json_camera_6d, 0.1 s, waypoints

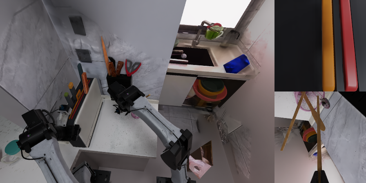R 20 47 701, 37 -3 93, -43 -89 14, 6. L -321 184 631, 1 15 99, 100 6 -2, 80. Camera 851, 3 -62 -78
{"right": {"position": [0.020, 0.047, 0.701], "rotation": [-0.824, 0.450, 0.344, -0.428, -0.893, 0.141], "gripper": 0.006}, "left": {"position": [-0.321, 0.184, 0.631], "rotation": [0.059, -0.988, 0.146, 0.998, 0.057, -0.020], "gripper": 0.080}}

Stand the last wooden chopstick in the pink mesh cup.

{"right": {"position": [0.008, 0.067, 0.751], "rotation": [-0.770, 0.515, 0.376, -0.460, -0.857, 0.233], "gripper": 0.000}, "left": {"position": [-0.322, 0.164, 0.629], "rotation": [0.124, -0.992, 0.000, 0.992, 0.124, -0.002], "gripper": 0.039}}
